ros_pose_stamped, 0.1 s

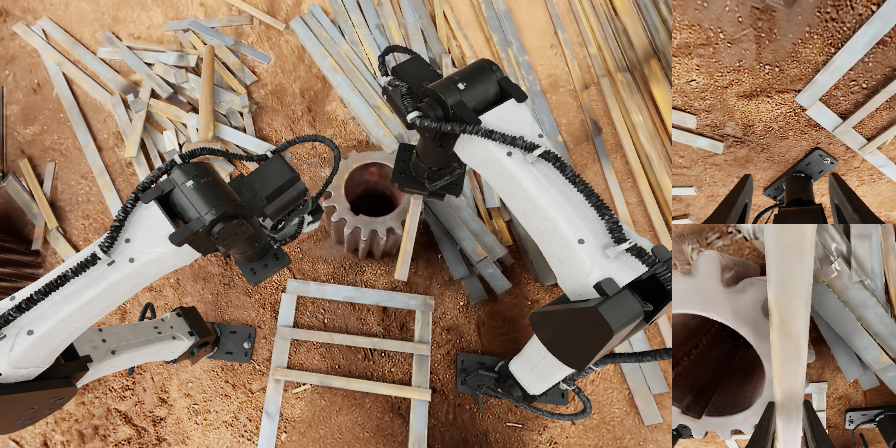R 289 -87 182, 0 1 -100, -14 -99 -1, 19. L 152 157 170, -1 0 -100, -77 -64 1, 53. Camera 49 -5 727, 29 9 -95, 12 -99 -6
right_pose: {position: {x: 0.2889, y: -0.0868, z: 0.1821}, orientation: {x: -0.998, y: 0.068, z: -0.002, w: 0.006}}
right_gripper: {position: 0.0191}
left_pose: {position: {x: 0.1523, y: 0.1574, z: 0.1697}, orientation: {x: 0.906, y: -0.423, z: -0.006, w: 0.003}}
left_gripper: {position: 0.0534}

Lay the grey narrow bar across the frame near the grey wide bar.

right_pose: {position: {x: 0.2131, y: -0.0916, z: 0.2386}, orientation: {x: -0.996, y: -0.030, z: -0.063, w: 0.053}}
right_gripper: {position: 0.0000}
left_gripper: {position: 0.0536}
